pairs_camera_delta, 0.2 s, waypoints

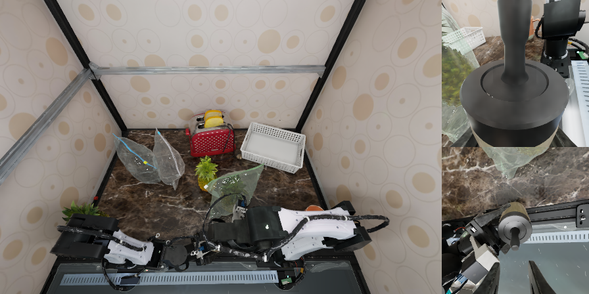R 25 304 598, -25 50 83, 94 32 10, 33. L -16 375 717, 88 -8 47, 30 86 -42, 65. Camera 883, 1 -64 -77

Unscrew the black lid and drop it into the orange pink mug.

R: position x=+0 y=+0 z=+0 rotation rx=+0.0 ry=-0.4 rz=-0.2 grip=-1 | L: position x=-1 y=+1 z=+2 rotation rx=+0.3 ry=-0.4 rz=-0.3 grip=-17
